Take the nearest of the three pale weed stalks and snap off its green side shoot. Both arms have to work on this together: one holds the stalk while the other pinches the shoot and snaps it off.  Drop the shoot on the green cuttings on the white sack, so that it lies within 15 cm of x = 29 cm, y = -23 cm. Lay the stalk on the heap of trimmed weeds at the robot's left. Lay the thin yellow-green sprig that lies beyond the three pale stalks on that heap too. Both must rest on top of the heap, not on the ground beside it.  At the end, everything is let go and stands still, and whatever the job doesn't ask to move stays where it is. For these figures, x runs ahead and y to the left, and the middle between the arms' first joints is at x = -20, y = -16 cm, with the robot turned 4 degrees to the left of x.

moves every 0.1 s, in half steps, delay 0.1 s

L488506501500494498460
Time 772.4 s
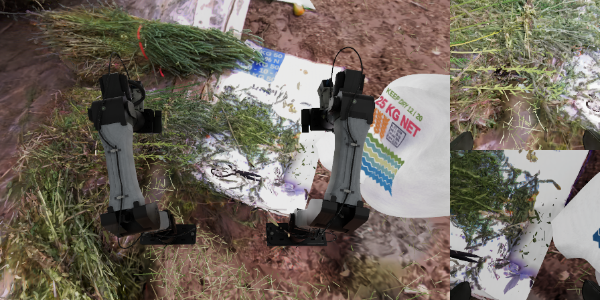C561 R566671370501590544600500499092 L429670372500587548600501498092

L478512504498488498460
L446528508498470494460
L419540512497454490476
L395556512495440486487
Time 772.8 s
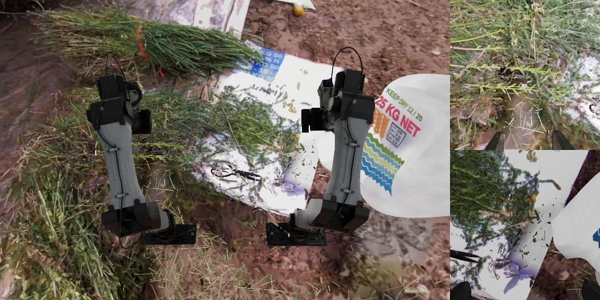C561 R566671370501590544600500499092 L424673372497588548600499507036

L385564514493432484500
L379566513493428482500
L377568513493426482500
L376566511493424484500
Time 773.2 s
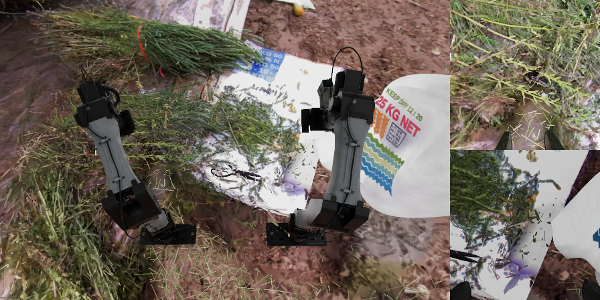C561 R566671370501590544600500499092 L406684375489590542591492541029

L376566509493424484500
L374566507493422484500
L370560509495422486500
L371548515497420490500
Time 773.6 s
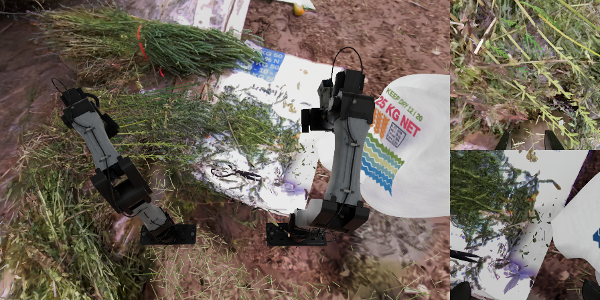C561 R566671370501590544600500499092 L386698377484594529568489573029

L371538517500420494500
L381538515498424494500
L389540512496428496500
L400554507488440495500
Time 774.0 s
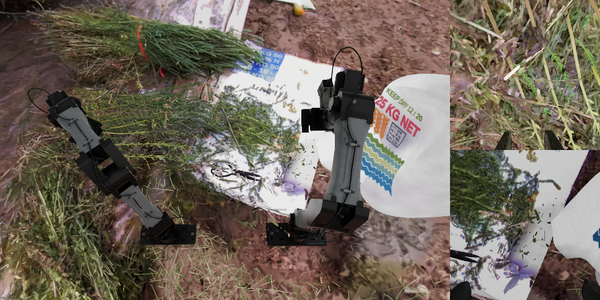C561 R566671370501590544600500499092 L368709379482597518535489593029

L406570503482450495500
L426560499482462499500
L444544496486472501500
L464510497492482507500
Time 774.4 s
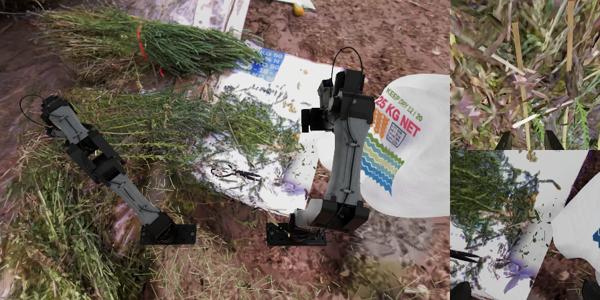C561 R566671370501590544600500499092 L357722381486599503513499599029

L470490498499488508500
L476486498501492508500
L480490497500494506500
L482492495500496504500
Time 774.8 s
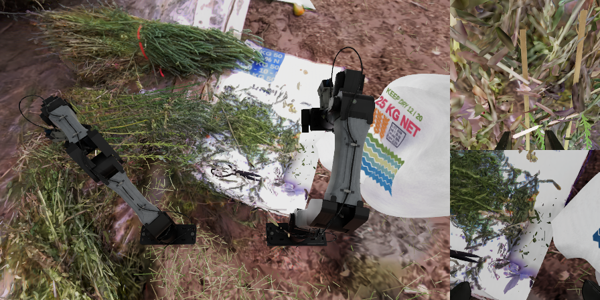C561 R566671370501590544600500499092 L355723381485599501508501600029

L482492495500496504500
L484494495
L490498497
hold
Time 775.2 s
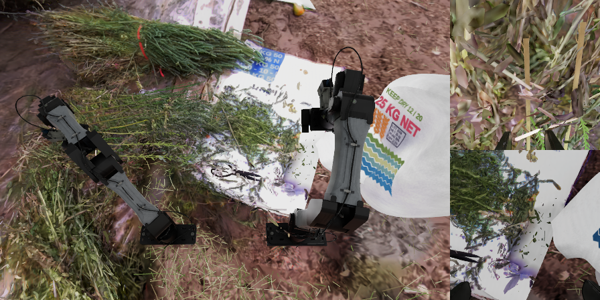C561 R566671370501590544600500499092 L353722380483599501506500600029

hold
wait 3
L496510500
L492520501500498500500
L486548503
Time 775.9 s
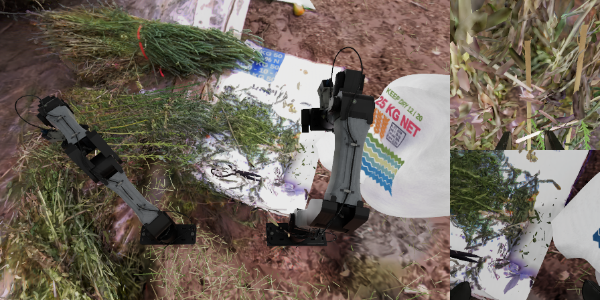C561 R566671370501590544600500499092 L353722380483599500506501600029

L480570501498496500500
L491578493496496496500
L501574486494498494500
L503556488496500494500
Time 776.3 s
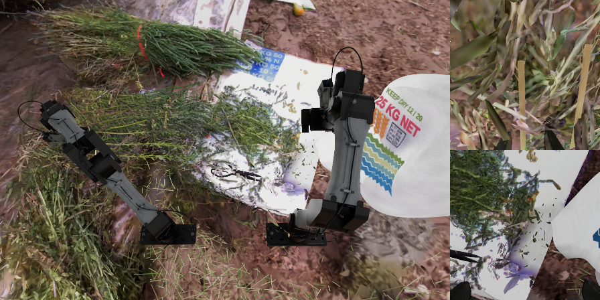C561 R566671370501590544600500499092 L349730382481598502505499600029

L503542492
L505530492
L509526491496500496500
L509522491
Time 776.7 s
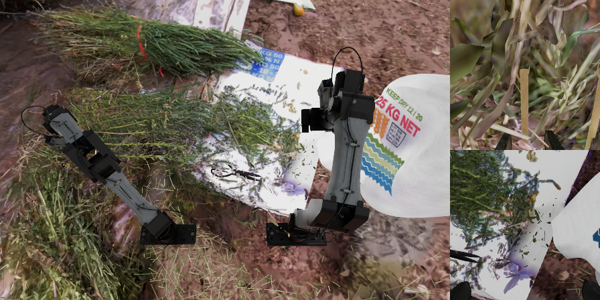C561 R566671370501590544600500499092 L348734381481598501504499600029

L509520491
L509520491
L510518493
L508514493
L508514493
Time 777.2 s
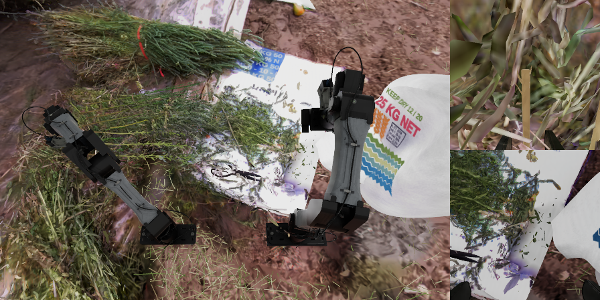C561 R566671370501590544600500499092 L348735381481598501504500600029

L508514493
R486502503502494500460 L508512493498500496471
R474504504504488500460 L508510493498500496471
R439510510508472501460 L510512497498502496491
R409510515512460503465 L508510497498502496495
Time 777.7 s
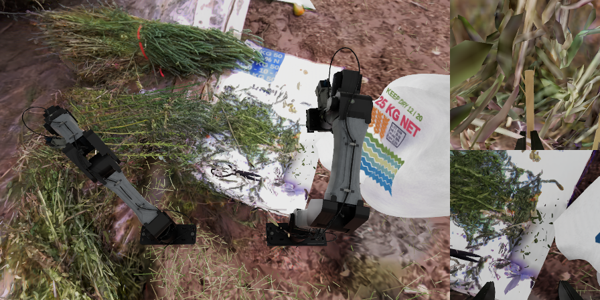C561 R563672371499590544600500503047 L348735381481598500504500600005

R377508515516446505476 L508510497498502496495
R361510514519438507493 L508510497498502496495
R353512515519432507500 L512494497502502496495
R353516513517432507500 L514476499506502496495
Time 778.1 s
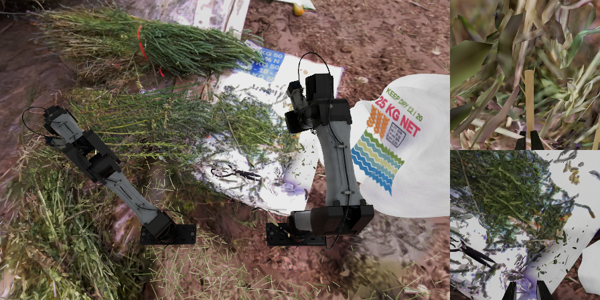C561 R544675375485586549595499532018 L348735381481598500504500600005

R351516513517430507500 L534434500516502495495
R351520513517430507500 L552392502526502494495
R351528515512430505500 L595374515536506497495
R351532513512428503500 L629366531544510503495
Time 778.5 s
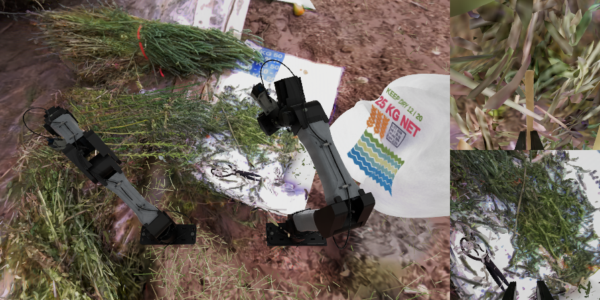C561 R519677379464579549577496564018 L354732378486599502504498600005

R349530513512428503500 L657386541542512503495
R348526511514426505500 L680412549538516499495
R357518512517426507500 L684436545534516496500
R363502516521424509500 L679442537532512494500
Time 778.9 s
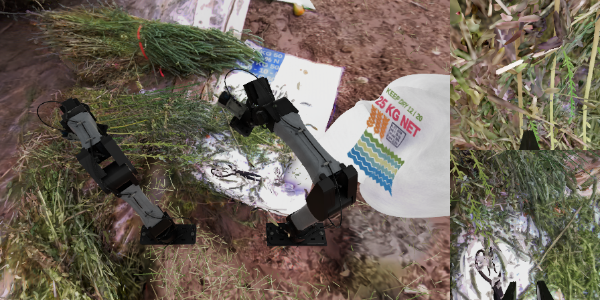C561 R495685382448577536549493587018 L377719382485597519511482598000

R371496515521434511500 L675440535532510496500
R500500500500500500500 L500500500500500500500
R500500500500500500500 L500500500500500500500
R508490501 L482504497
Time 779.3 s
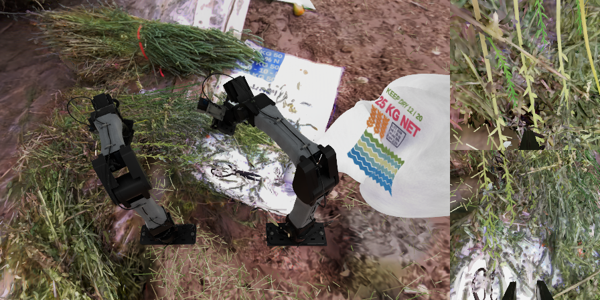C561 R482690383441577525527490596018 L396718385488596526515476596000

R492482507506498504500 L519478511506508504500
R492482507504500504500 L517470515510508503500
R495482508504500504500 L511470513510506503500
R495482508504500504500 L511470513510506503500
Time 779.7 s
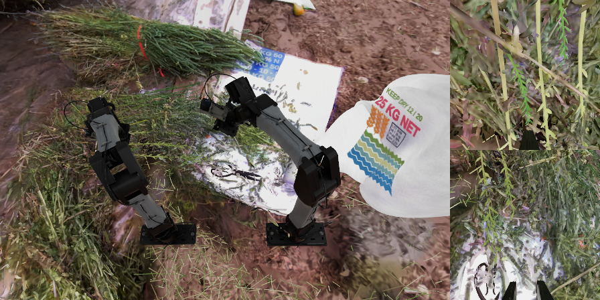C561 R483690383442577525528491595018 L394720383488597523513479597000

R495482508506500504500 L499468512506504504529
R492484507504500504500 L485470511502504506529
R494486506 L447470510492500507518
R496490504 L409472511485498511500
R498496502 L380484511479496512500
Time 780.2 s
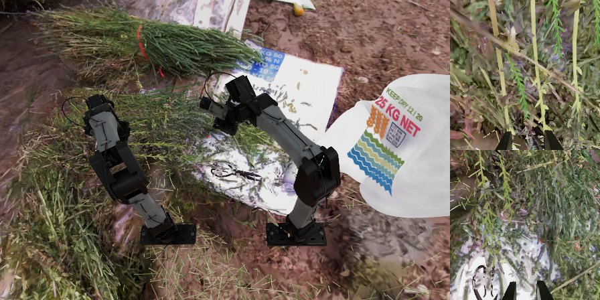C561 R483688384441576526528489595018 L392717384488597521514481597028

L372496501473496512500
L396496502479498512500
L420494502485500513500
L452492499491502511500
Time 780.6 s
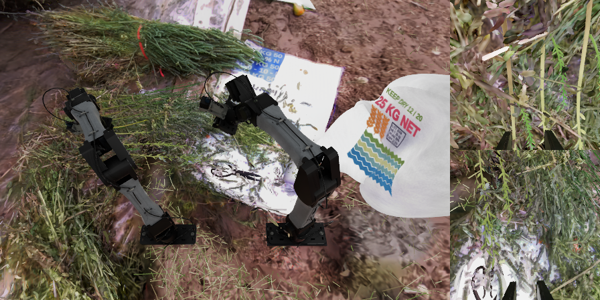C561 R483688384440576527528489595018 L376717385485598509512493599028

L468492498494502506500
L478496498
L480498497
L480500497
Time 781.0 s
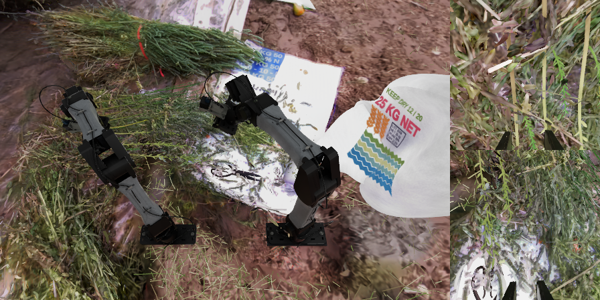C561 R483688384440576527528489595018 L374716385483598507513496599028

L480500497
L484500497
L492500499
hold
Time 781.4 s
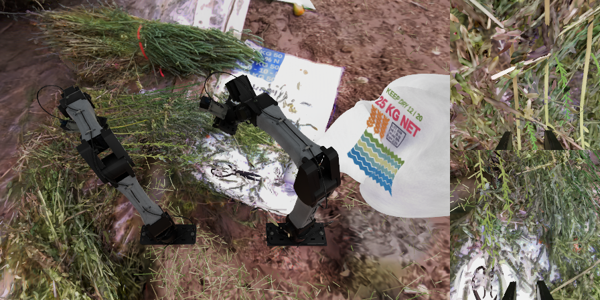C561 R483688384440576527529489595018 L371716385482598505513497599028

hold
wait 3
L498514496498496500500
L493528492
L487568485494490498500
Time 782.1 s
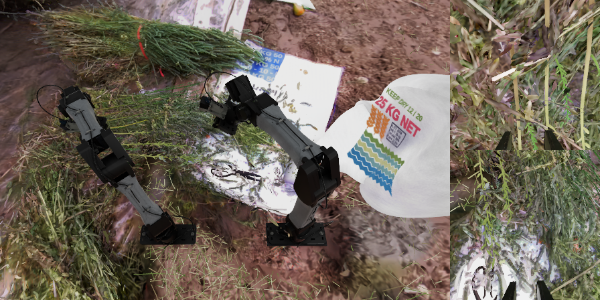C561 R483688384440576527529489595018 L371716385481598506513497599028

L486604471490486495500
L492612469487486493500
L496598474489490493500
L501566484494494496500
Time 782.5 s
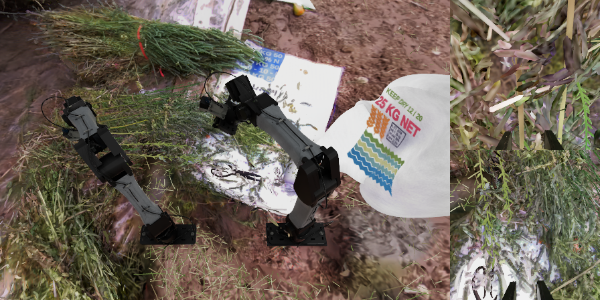C561 R483688384440576527529489595018 L367729383481598502509499600028

L503548488498496496500
L505534488498496496500
L507526487496496496500
L509520489496496496500
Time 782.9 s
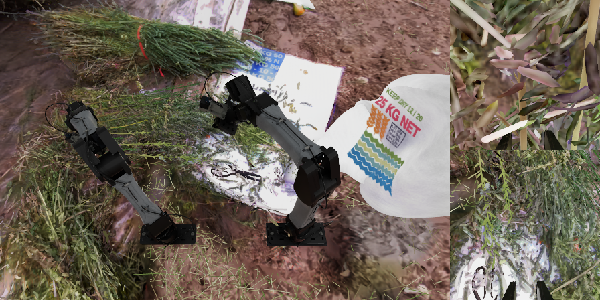C561 R482688384440576526529489595018 L366734383481598502508500600028

L509518489
L509516489
L509516491
L507514491
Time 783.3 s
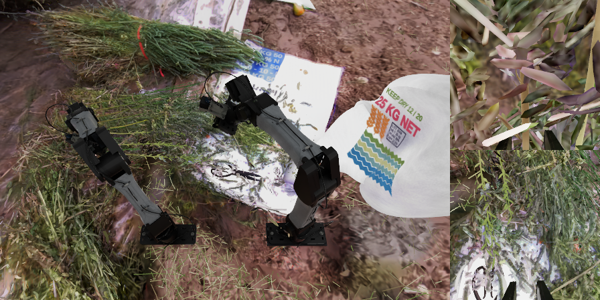C561 R482688384440576526529489595018 L366735383482598501508500600028

L508514493
L508514493498498498471
L508512493498498498471
L509508491498498496491
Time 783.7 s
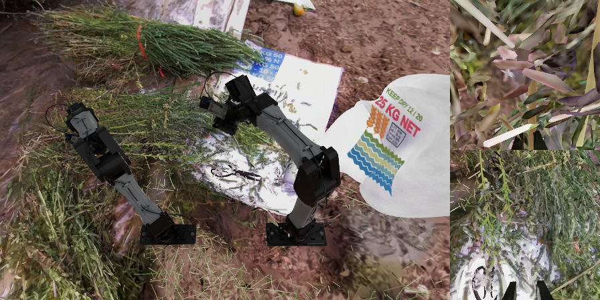C561 R482688384440576526529489595018 L366735382481598501507500600007

L510508493498498496495
L510508493498498496495
L510508493498498496495
L510506493
L510508495
L510508493
L510508495
L508506495
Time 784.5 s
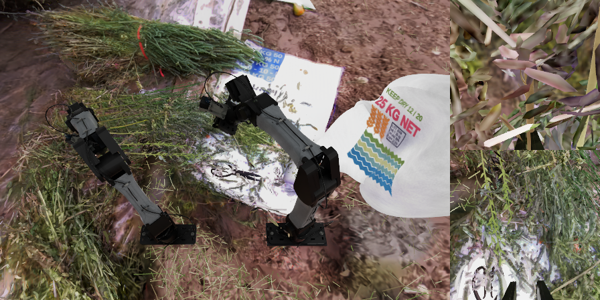C561 R482688384440576526529489595018 L366735382481598501506500600005

L508506495
L506506498
L506506498
R498500500 L508492497504502498495
R494502500502498500500 L510478497506502498495
R488504503502496502500 L522440496514502497495
R482508503 L530400500524502496495
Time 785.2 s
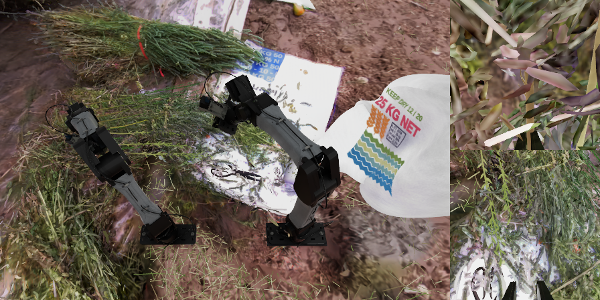C561 R482688384440575527529489595018 L367735382481598501506500600005

R472514502502492500500 L561380514534504498495
R464516501502490500500 L581368532544506503495
R456516501504488502500 L611390536542510503495
R450516504506486504500 L634416544540514499495
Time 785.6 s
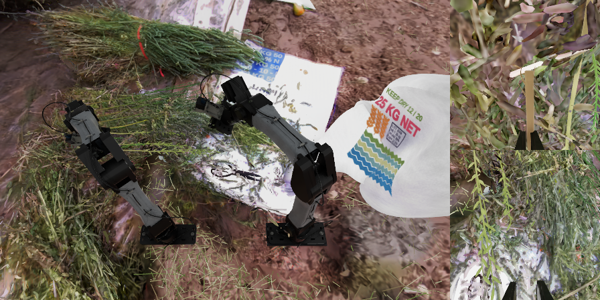C561 R478691385439575526526488596018 L376723380484598509506491599005

R446516504506484504500 L644434544536516497495
R446518504506482502500 L641440538534514496495
R450516504506484502500 L639438536534512498495
R454512503506486502500 L637436536534510498495
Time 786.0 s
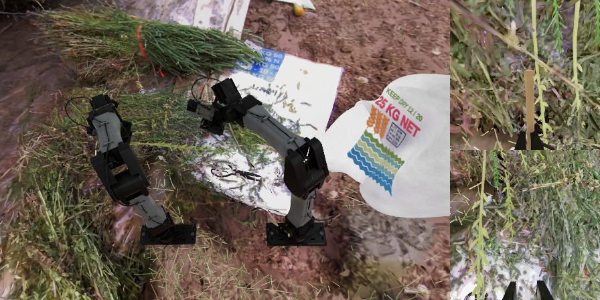C561 R470694387436573523520487597018 L399717384487596523514479597005

R464508501506488502500 L633436532534510496495
R470504500506488502500 L629440531532508496495
R478502500504490502500 L598446523528506496495
R482500499504492502500 L572452519524502496495
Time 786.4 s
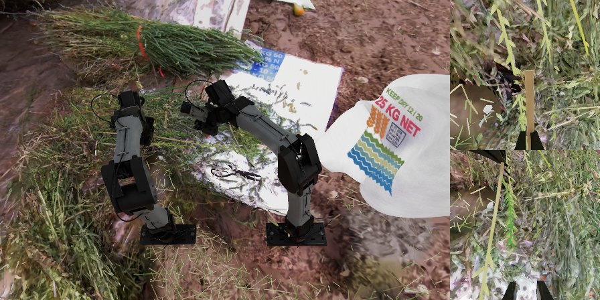C561 R464696388434572521516486598018 L420713388491593535521467592005

R488498497504494500500 L535460513518498499495
R492498497504494500500 L517464511514500501495
R494498496504496500500 L509464509514500503495
R494500496 L507464510514502503495
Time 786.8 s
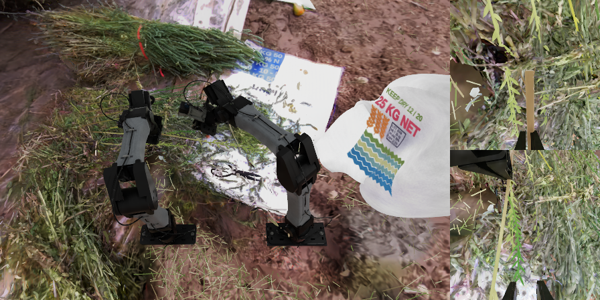C561 R463696388433571521515485598018 L426712389492592538519464591005

R496500496 L507464510514504503495
R496500496 L509462509514504503495
R500500500 L507468508510504501495
L505480508506504502495
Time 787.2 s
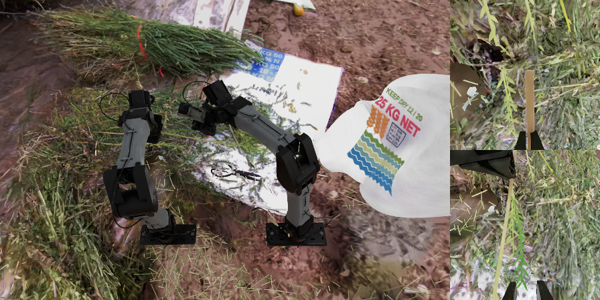C561 R462696387433571521513484598018 L426709389491591541519461590005

L501488508
L501488508
L501488508
L501490508
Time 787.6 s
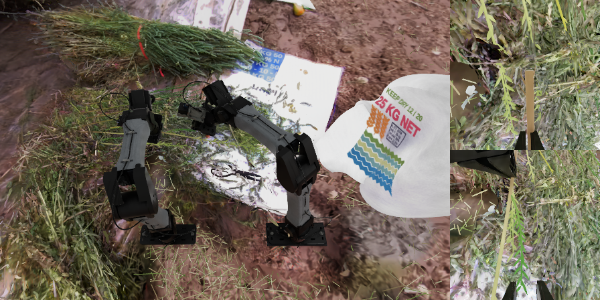C561 R462696387433571521513484598018 L426708390491590542520460590005

L500492504
hold
hold
hold
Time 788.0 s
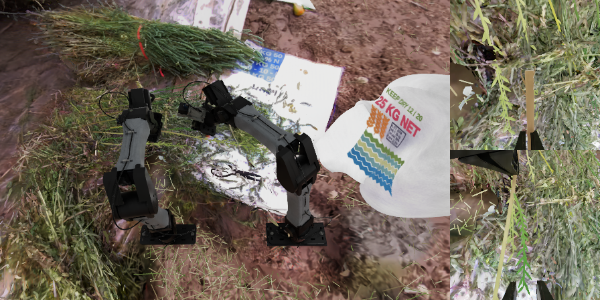C561 R462696387433571521513484598018 L426707390491590543521459589005

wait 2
R486510501
R470518504
R454532507500502502500
R451540510
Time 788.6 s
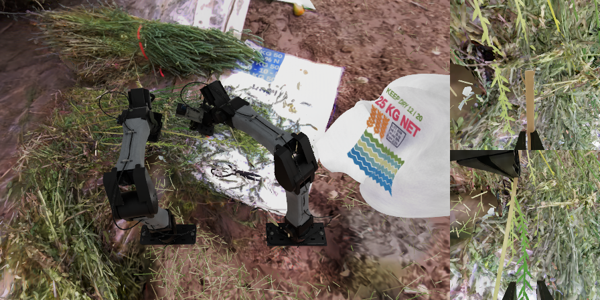C561 R459697388432571521512483598018 L426707390491590543521459589005

R463538509496506500500
R475532510496506498500
R487514509498506500500
R495500508500506500500
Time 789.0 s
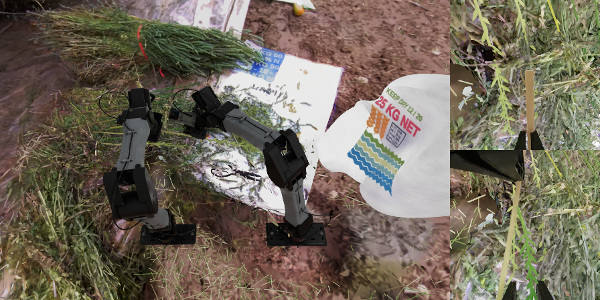C561 R453704389432571520511484598018 L426707390491590543521459589005

R498494504
R498496504
hold
hold
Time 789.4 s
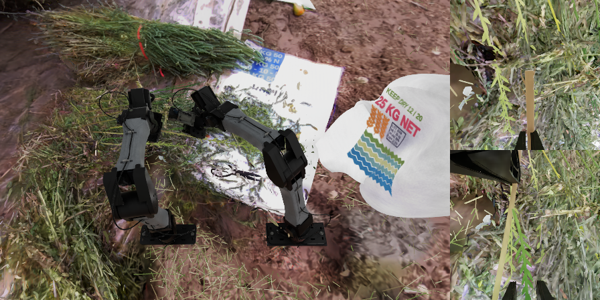C561 R453704389432571521512483598018 L426707390491590543521460589005

R498500500498504500482
R498500500498502502482
hold
hold
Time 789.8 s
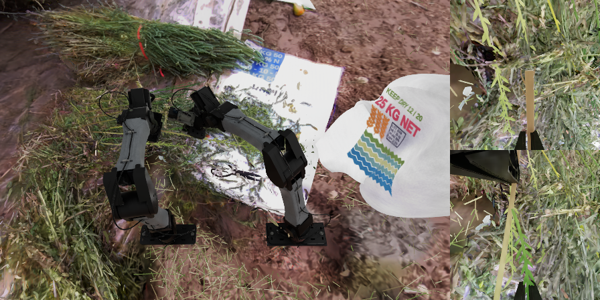C561 R453704389433571521513484598005 L426707390491590543521459589005

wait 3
R502500502500498500496
R502500502500496498496 L500504500500502500495
R500498504498490496496 L500502502500506502495
R498496506497482492496 L502502502500510504495
R499492512499476492496 L500502504502514506495
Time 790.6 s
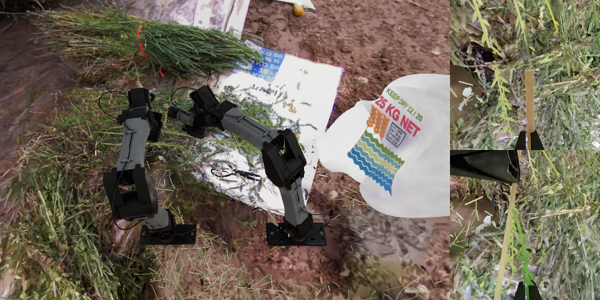C561 R452704389434572519512485598005 L426707391491590543522460589005

R499490516502474494496 L500500506503518508495
R507488520504476496496 L496502504500518506495
R515484519506480498496 L492504503500516504495
R521484517506486498496 L492504505500510502495
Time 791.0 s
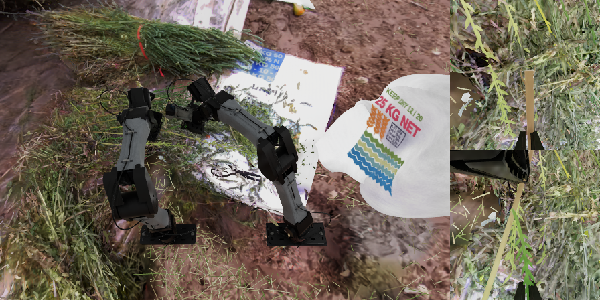C561 R452703391435575510502488599005 L426706392491589545529459586005

R523484516506492500496 L486504505
R519488515504494500496 L484504503
R517498509 L486504503
R508498501 L488504503
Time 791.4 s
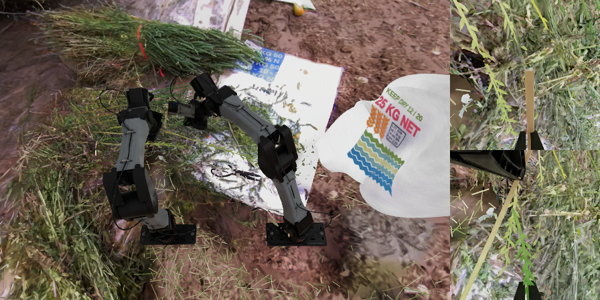C561 R454701393435575510499486599005 L426706392493589546533459585005

R506500498 L488504503
R506500498 L488504503
R506500498 L492504505
R504500500 L496504504
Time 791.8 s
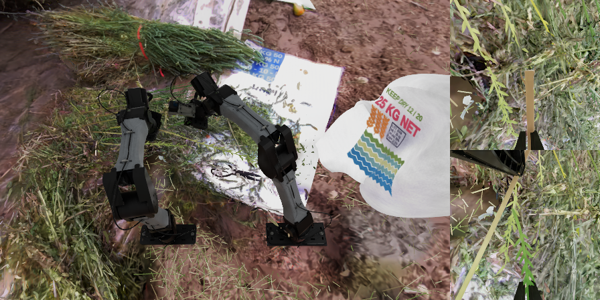C561 R454701393435576509498486599005 L425706392493589545533459585005

L496504504
L498504504
L498504502
hold
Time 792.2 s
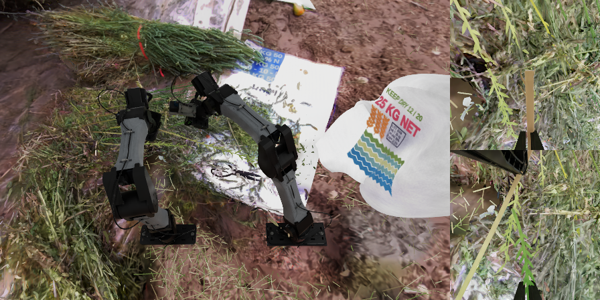C561 R455700393435576508496486599005 L425707392492589545532459585005

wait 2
R513498509 L484496503
R525496516 L468494506500498500495
R551490536 L427484511500492498495
R572488551 L395478514498490496495
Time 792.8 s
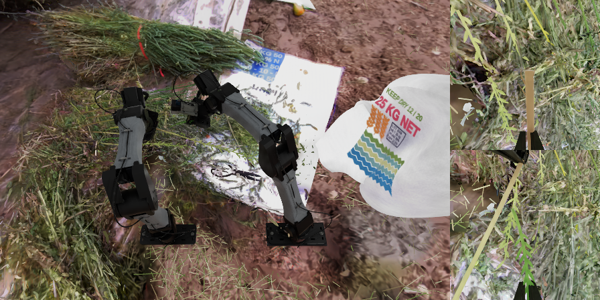C561 R458700394435576508497487599005 L421706393492589546531459586005

R586494556 L366472512498488494495
R592500551504496504496 L358472508498490494495
R591512540506506506496 L364474484500490494495
R591520532506516506496 L371476461500488494495
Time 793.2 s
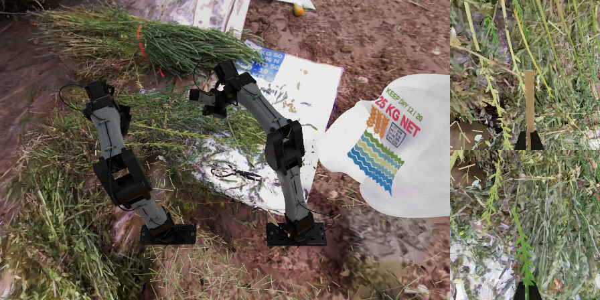C561 R473699405435576511500486599005 L396701395488589543519459589005

R597532513500522504496 L391478438500468494495
R601514507502526506496 L405480431502450498495
R603498507507526508496 L415484410500436496495
R603498507505528508496 L412482388500424496495
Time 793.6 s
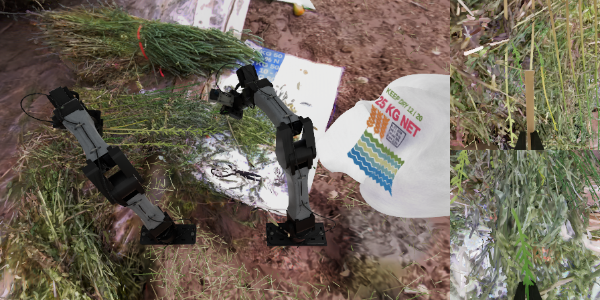C561 R490708412436574519513485598005 L375698385482590541501459591005

R601508505503528508496 L408476364500416500495
R599516505501528508496 L409470354500414502495
R596524503501532508496 L421472345500414502495
R594526503501536510496 L428480343500414500495
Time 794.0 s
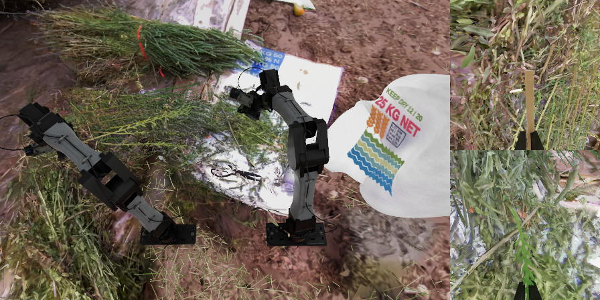C561 R508713417438572532528483594005 L357696366468590530463458583005

R584540500499526508496 L442484340498414500495
R574552497496514506496 L454484339498416500495
R548558493498506504496 L470484332498418498495
R523576488 L481484327498422496495
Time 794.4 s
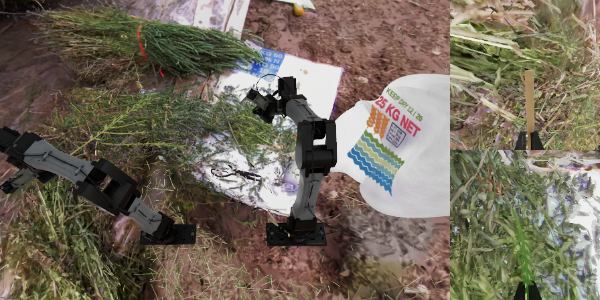C561 R523719420441569542542481589005 L345695340460591513431460560005

R505578480492496501496 L495486326498424494495
R498568478490496501496 L502484327498428496495
R501540482494498500496 L512484331498430498495
R501524482 L520486332496430498495
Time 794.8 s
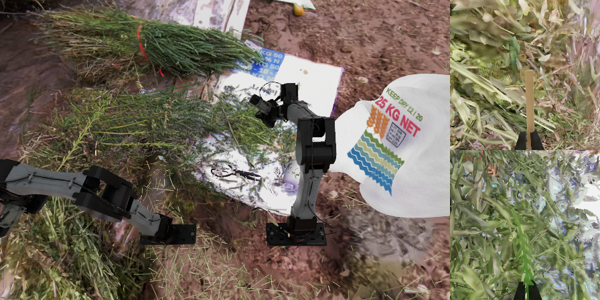C561 R525727421440569542542482589005 L342696311464593496410466528005

R499520482 L528494336496428494495
R499520480 L530498337494424494495
R499520482 L531510345495428490495
R499520480 L533530353497432486495
